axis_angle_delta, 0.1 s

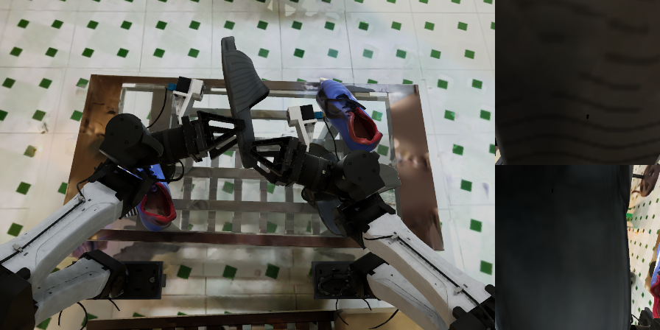R 214 -24 266, 28 96 6, 16 2 -99, 95. L 249 -2 284, 21 -98 4, -20 0 98, 77. Camera -7 -10 850, 32 -1 -95, 0 -100 1

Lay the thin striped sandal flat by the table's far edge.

right position: 0.2 0.2 0.7; rotation: 0.52 -0.77 -0.38 1.8
left position: 0.0 0.0 0.0; gripper: 3.7
